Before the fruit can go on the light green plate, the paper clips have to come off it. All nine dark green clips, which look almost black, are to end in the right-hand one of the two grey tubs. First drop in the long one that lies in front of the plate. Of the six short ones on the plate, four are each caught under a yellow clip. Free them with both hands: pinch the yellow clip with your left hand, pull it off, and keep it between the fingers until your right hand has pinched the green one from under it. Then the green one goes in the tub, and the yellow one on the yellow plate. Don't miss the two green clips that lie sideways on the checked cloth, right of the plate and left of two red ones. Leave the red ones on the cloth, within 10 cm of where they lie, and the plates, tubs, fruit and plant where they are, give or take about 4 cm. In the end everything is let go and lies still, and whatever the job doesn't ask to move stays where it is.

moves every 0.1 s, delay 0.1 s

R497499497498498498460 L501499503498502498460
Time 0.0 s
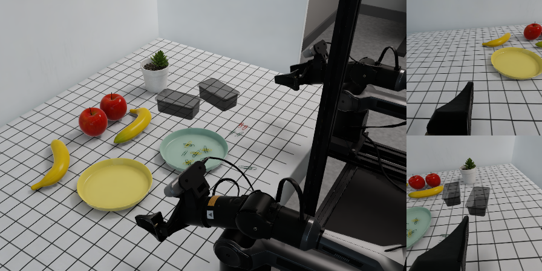C536 R558659539419530550556514582100 L475665414419534548553508584100

R495499493495496496460 L502498506496504497460
R486497485489491491460 L503494515490511493460
R479496477484486486460 L504489525486517490460
R471497469480483481471 L503487535483522488467
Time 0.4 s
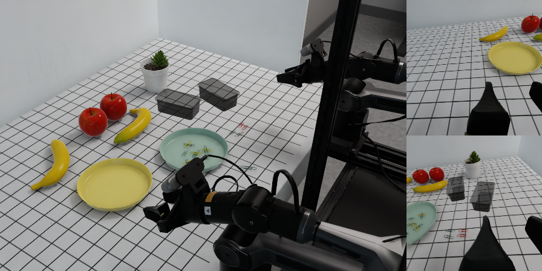C536 R555659535418542540550518585036 L476665417427545551561511578038

R467499464479482477488 L501490540481525488483
R464504459481483473500 L500495545481526488495
R464509457484484471500 L499499548483527488500
R466516456489486469500 L500505550485527488500
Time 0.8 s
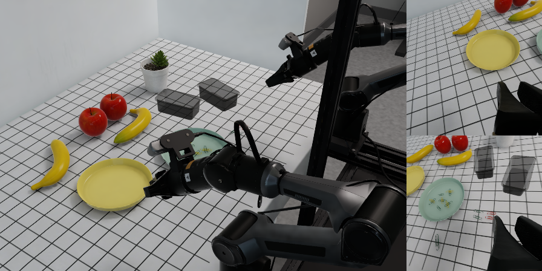C536 R543660522429570509537526589024 L477663430450566556582516555021

R467521453492486469500 L501509551487527489500
R472528449495487469500 L503514551488526489500
R476532447499487470500 L504517550490525490500
R483538446503488471500 L505519546491523491500
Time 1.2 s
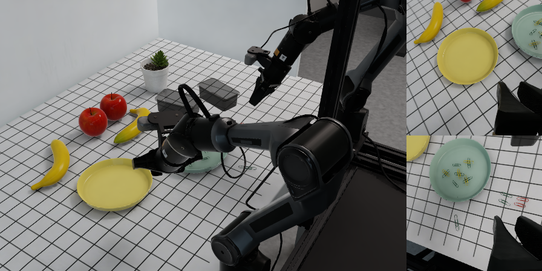C536 R532668505459591493531521593024 L477668446477580555596510526021

R487540445505489473500 L506521542493520491500
R494541449508490476500 L506515531495515494500
R499540454509491479500 L506511522497511495500
R503531467508494485500 L504505513499506497500
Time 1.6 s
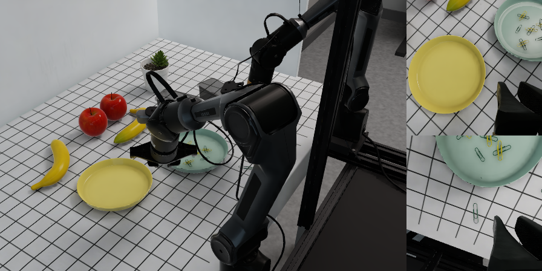C536 R528682486488599495523508597024 L478674457493586551600504507021

R504522479507496489500 L503502508500503498500
R503511491504498494500 L503500505
R502505498503499497500 L502499505
R501502501 L502499505
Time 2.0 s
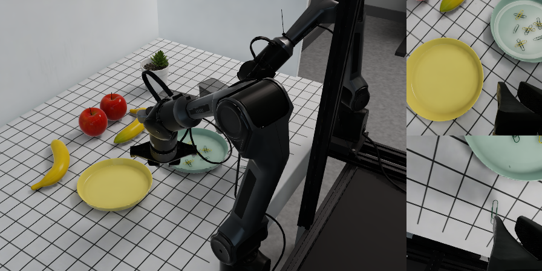C536 R529687480496600499520502598024 L478675458495586551600503505021

R501501502 L502499504
R500501502 L502499503
R501501502 L501499502
hold
